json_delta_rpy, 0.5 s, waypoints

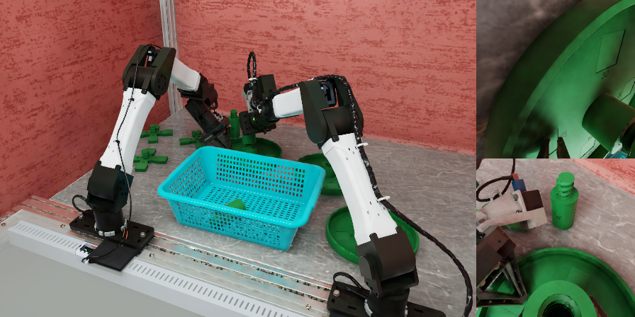R 484 156 102, 58 59 -56, 71 -71 -1, 41. L 462 213 21, 8 -61 -79, 24 -76 61, 7. Camera -559 -265 618, 80 35 -49, 40 -92 -1

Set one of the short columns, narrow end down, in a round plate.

{"right": {"position": {"x": -11.5, "y": -11.6, "z": -36.4}, "rotation": {"roll": 4.6, "pitch": -4.4, "yaw": -0.2}, "grip": 0.00}, "left": {"position": {"x": -20.9, "y": 1.7, "z": -22.4}, "rotation": {"roll": 0.4, "pitch": 5.8, "yaw": 0.0}, "grip": 0.06}}
